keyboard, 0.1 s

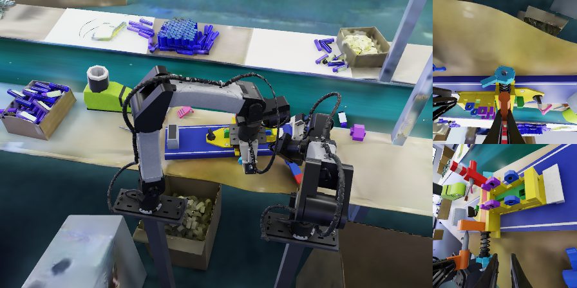R 175 887 781, -56 58 59, 74 67 4, 18. L 86 854 762, -1 94 34, -100 0 -5, 7. Camera 970, 0 74 67, 100 0 0

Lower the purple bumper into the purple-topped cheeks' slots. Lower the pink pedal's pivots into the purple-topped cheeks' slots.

L> w1 x7
